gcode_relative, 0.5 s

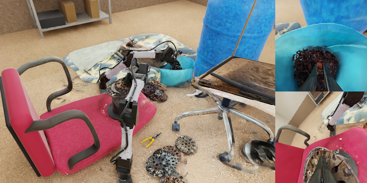R 126 69 335, -47 79 -40, 77 15 -62, 0. L 674 353 193, 82 8 -57, 9 -100 -1, 14. Camera -88 -1002 1112, 21 75 -63, 96 -27 0

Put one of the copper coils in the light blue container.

T1 G91 G1 X0.1 Y0.2 Z0.4 A0.3 B-0.1 C0.0 S0.0
T2 G91 G1 X7.4 Y1.4 Z-38.8 A-0.1 B2.5 C1.2 S0.0
